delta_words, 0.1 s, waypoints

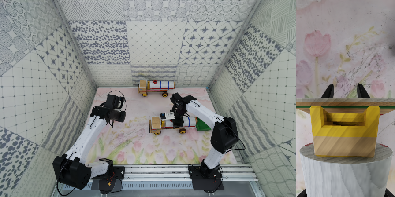R 182 773 406, -18 98 -4, -6 3 100, 76. L -174 690 408, 14 88 46, 96 -1 -27, 33. Camera 894, 0 78 63, 100 0 0

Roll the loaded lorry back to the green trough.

R right 11 down 2 away 2 tipaway 1 ccw 3 close 41 L right 0 tipaway 0 open 1
